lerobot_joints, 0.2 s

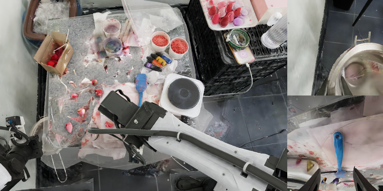R joints 49 93 56 -45 15 -118, 230 -35 62, 28 -7 -96, 23 97 0, 53. L joints 40 99 9 28 18 27, 210 341 -59, 54 6 -84, 14 -99 2, 19. Camera 118 1 682, 28 -8 -96, -10 -99 5
{"right_j1.pos": 48.8, "right_j2.pos": 92.9, "right_j3.pos": 55.7, "right_j4.pos": -45.0, "right_j5.pos": 15.5, "right_j6.pos": -118.4, "right_grip.pos": 57, "left_j1.pos": 39.9, "left_j2.pos": 99.0, "left_j3.pos": 9.0, "left_j4.pos": 27.7, "left_j5.pos": 18.0, "left_j6.pos": 27.4, "left_grip.pos": 20}

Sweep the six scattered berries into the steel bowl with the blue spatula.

{"right_j1.pos": 48.3, "right_j2.pos": 94.1, "right_j3.pos": 54.8, "right_j4.pos": -42.9, "right_j5.pos": 15.4, "right_j6.pos": -118.7, "right_grip.pos": 55, "left_j1.pos": 40.0, "left_j2.pos": 98.3, "left_j3.pos": 10.0, "left_j4.pos": 28.2, "left_j5.pos": 19.5, "left_j6.pos": 27.1, "left_grip.pos": 1}
